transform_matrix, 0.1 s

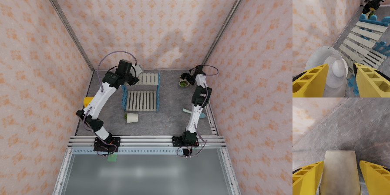R 580 -387 44, 50 32 -80, -22 -85 -48, 82. L 381 80 348, 68 -32 -65, -68 -60 -42, 54. Camera -160 -4 985, 50 0 -87, 0 -100 -1
right matrix: 0.838 -0.217 0.501 0.580 -0.414 -0.851 0.324 -0.387 0.356 -0.479 -0.803 0.044; gripper: 0.082
left matrix: 0.256 -0.684 0.683 0.381 -0.733 -0.598 -0.324 0.080 0.630 -0.418 -0.655 0.348; gripper: 0.054

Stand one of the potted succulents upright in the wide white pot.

right matrix: 0.838 -0.226 0.496 0.578 -0.419 -0.849 0.322 -0.387 0.348 -0.478 -0.806 0.042; gripper: 0.067
left gripper: 0.093
